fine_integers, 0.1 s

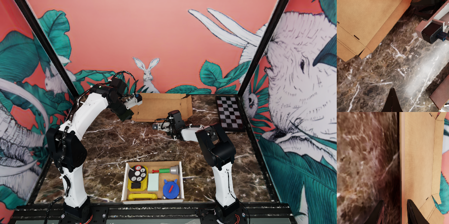R 475 -66 30, 69 30 -66, 70 -4 71, 30. L 414 132 173, 21 -27 -94, -79 -62 0, 0. Camera -126 -58 870, 64 -1 -77, -1 -100 0
47490,-6607,2998,17465,19114,10707,3032,41398,13193,17347,26594,-12892,4640,0

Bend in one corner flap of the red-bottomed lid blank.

48817,-6046,2659,17482,19231,10676,3032,41387,13197,17347,26595,-12892,4632,0
